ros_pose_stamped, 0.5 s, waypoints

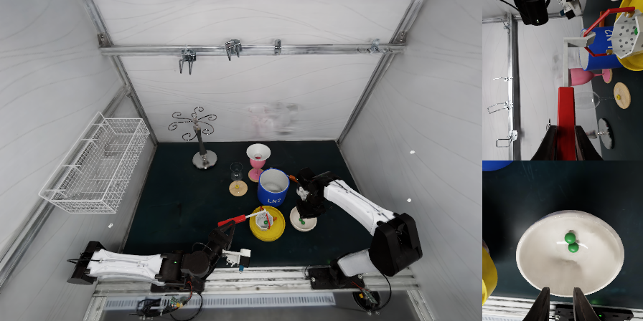R 213 -208 101, -5 4 -100, 10 -99 -4, 25. L 133 94 218, 82 -56 -7, -2 10 -99, 18. Camera -131 64 888, 64 -1 -77, -2 -100 0
right_pose: {position: {x: 0.2128, y: -0.2076, z: 0.1012}, orientation: {x: -0.998, y: -0.050, z: 0.026, w: 0.020}}
right_gripper: {position: 0.0253}
left_pose: {position: {x: 0.1334, y: 0.0939, z: 0.2184}, orientation: {x: -0.318, y: 0.659, z: -0.590, w: 0.340}}
left_gripper: {position: 0.0178}

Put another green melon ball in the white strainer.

right_pose: {position: {x: 0.2211, y: -0.2178, z: 0.1011}, orientation: {x: -0.994, y: -0.108, z: -0.003, w: 0.001}}
right_gripper: {position: 0.0260}
left_gripper: {position: 0.0000}
